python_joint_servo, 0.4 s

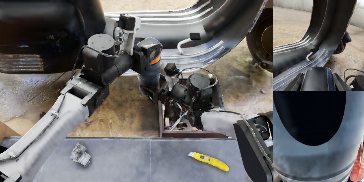R joints 20 106 51 51 -40 -2, 419 -2 191, 51 86 -5, 86 -51 -2, 76. L joints -27 87 78 2 15 -10, 419 7 367, 73 -67 -14, -64 -74 20, 53. Camera -17 25 807, 53 2 -85, 2 -100 -2
right.servo_j([0.346, 1.849, 0.888, 0.896, -0.701, -0.036])
right.gripper.move(0.076)
left.servo_j([-0.478, 1.513, 1.355, 0.030, 0.263, -0.182])
left.gripper.move(0.053)

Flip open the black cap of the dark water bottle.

right.servo_j([0.346, 1.849, 0.888, 0.896, -0.704, -0.032])
right.gripper.move(0.034)
left.servo_j([-0.424, 1.532, 1.377, 0.041, 0.387, -0.608])
left.gripper.move(0.042)
